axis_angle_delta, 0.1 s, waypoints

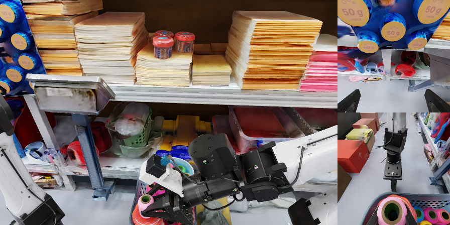R 11 59 -95, -5 89 -45, 100 5 0, 29. L 278 577 40, 83 -4 -56, -1 -100 6, 95. Camera -246 -4 305, 84 5 -53, 5 -100 -2

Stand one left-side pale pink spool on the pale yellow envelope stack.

right position: 2.6 -2.2 3.5; rotation: -0.47 0.01 -0.88 10.5; gripper: 2.2
left position: 0.0 0.0 0.0; gripper: 9.5
